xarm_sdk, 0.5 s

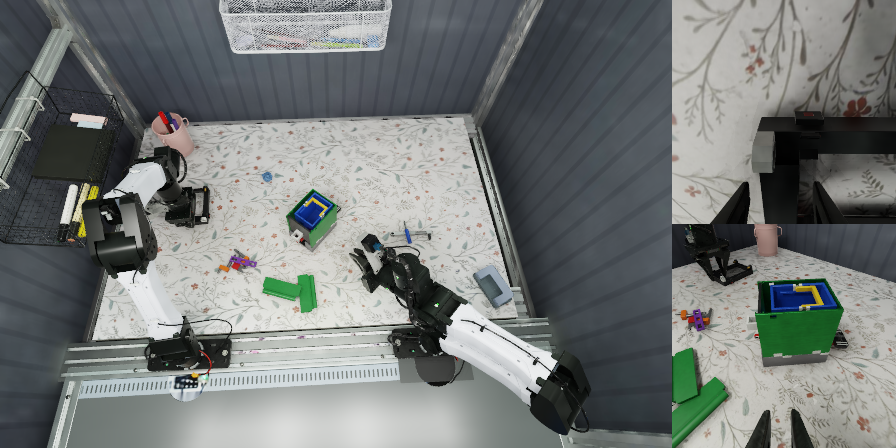R 195 -119 134, 68 64 -36, 69 -73 0, 14. L 379 347 23, -1 -1 -100, 100 6 -1, 41. Camera -146 -48 965, 46 -3 -89, -5 -100 0
right.set_servo_cartesian([195.2, -119.3, 134.1, 179.8, -68.9, 43.6])
right.set_gripper_position(129)
left.set_servo_cartesian([378.7, 346.7, 22.8, -179.4, 0.3, 93.5])
left.set_gripper_position(372)

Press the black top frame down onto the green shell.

right.set_servo_cartesian([195.2, -119.2, 134.3, 179.8, -68.9, 43.6])
right.set_gripper_position(123)
left.set_servo_cartesian([378.9, 347.0, 25.0, -179.4, 0.2, 93.1])
left.set_gripper_position(124)
